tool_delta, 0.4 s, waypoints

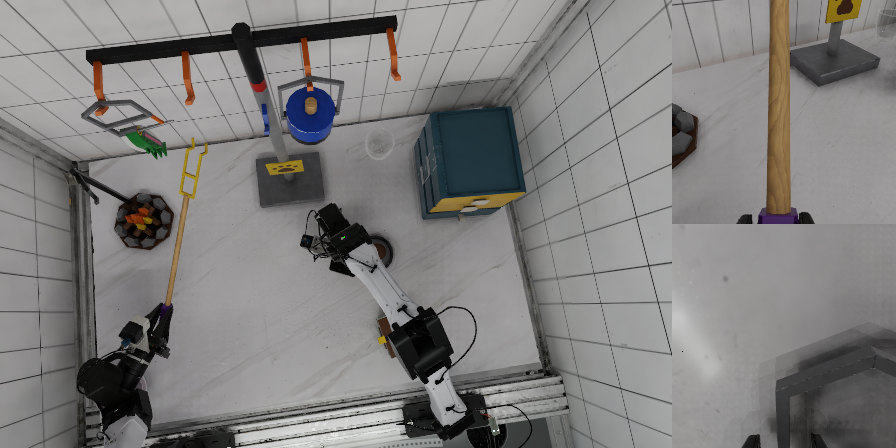R 32 1141 134, 0 100 -1, 28 1 96, 25. L -382 1029 -1, 37 27 89, 93 -2 -38, 20. Camera 1164, 0 98 19, 100 0 0

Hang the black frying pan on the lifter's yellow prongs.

R500501501499500499501 L500500500499499500489
